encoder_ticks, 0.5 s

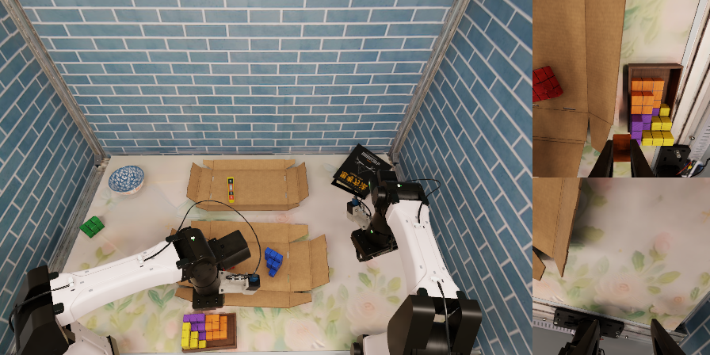R joints -5 82 77 -85 0 -26, 231 -326 169, -2 0 -100, 34 -94 -1, 44. L joints -60 91 76 -74 0 25, 141 59 130, 1 -2 -100, -100 -8 -1, 16. Camera -119 -62 895, 64 -1 -77, -1 -100 0
1989,2979,2919,1080,2050,1757,44,1361,3087,2918,1207,2046,2335,16

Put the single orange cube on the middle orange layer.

1989,2979,2919,1080,2050,1757,43,1336,3050,2805,1273,2052,2306,10
